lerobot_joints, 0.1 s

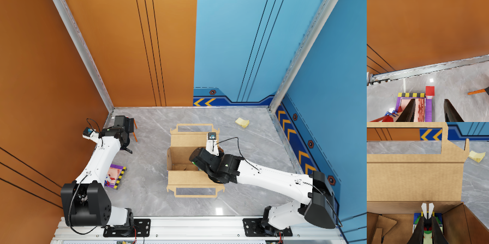R joints 62 83 68 -42 46 49, 267 -59 199, 81 -1 -59, -1 -100 1, 12. L joints 0 81 68 -59 -52 -67, 284 444 207, 19 79 -59, 97 -23 0, 38. Camera -135 49 875, 65 1 -76, 0 -100 -1
{"right_j1.pos": 62.1, "right_j2.pos": 83.0, "right_j3.pos": 67.5, "right_j4.pos": -42.0, "right_j5.pos": 45.8, "right_j6.pos": 48.9, "right_grip.pos": 13, "left_j1.pos": 0.5, "left_j2.pos": 80.7, "left_j3.pos": 68.2, "left_j4.pos": -59.0, "left_j5.pos": -51.8, "left_j6.pos": -67.2, "left_grip.pos": 40}

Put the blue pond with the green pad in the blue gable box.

{"right_j1.pos": 62.2, "right_j2.pos": 83.3, "right_j3.pos": 65.8, "right_j4.pos": -39.5, "right_j5.pos": 45.3, "right_j6.pos": 48.6, "right_grip.pos": 0, "left_j1.pos": 0.5, "left_j2.pos": 80.7, "left_j3.pos": 68.2, "left_j4.pos": -59.0, "left_j5.pos": -51.8, "left_j6.pos": -67.2, "left_grip.pos": 41}
